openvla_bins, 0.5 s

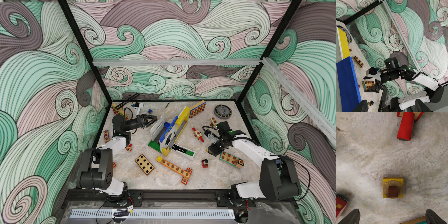R 294 238 865, -15 48 86, 77 -49 41, 75. L -72 38 743, 96 -25 9, 4 -21 -98, 53. Camera 876, -1 -65 -76

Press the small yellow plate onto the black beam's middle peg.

126 133 139 128 128 128 200 128 128 128 128 128 128 142
